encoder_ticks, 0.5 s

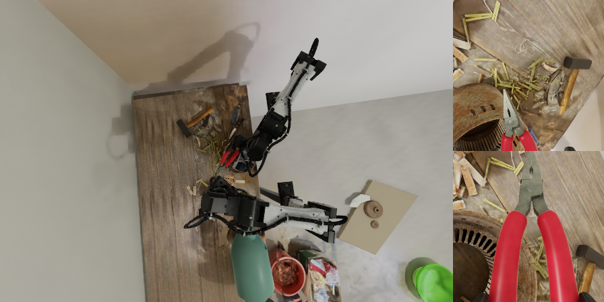R joints 54 83 68 -40 26 -18, 277 -4 201, 66 16 -73, 70 -49 52, 60. L joints -15 94 103 -71 16 -63, 358 116 273, 36 -39 -85, 59 -61 52, 43. Camera 313 93 960, -1 -14 -99, -100 9 0
2659,2990,2827,1592,2344,1841,60,1876,3119,3215,1242,2234,1333,43

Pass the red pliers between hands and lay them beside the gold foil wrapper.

2689,3020,2875,1653,2404,1886,19,1876,3119,3215,1242,2234,1333,44
